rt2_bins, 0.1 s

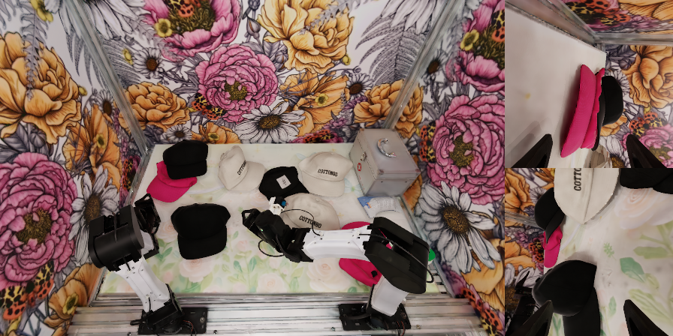R 289 64 102, 71 49 -50, -13 -61 -78, 71. L 391 458 54, 93 18 -31, 30 6 95, 70. Camera -133 58 866, 65 0 -76, -2 -100 -1

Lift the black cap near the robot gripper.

0 123 133 126 132 129 130 63 128 128 128 128 128 128 64
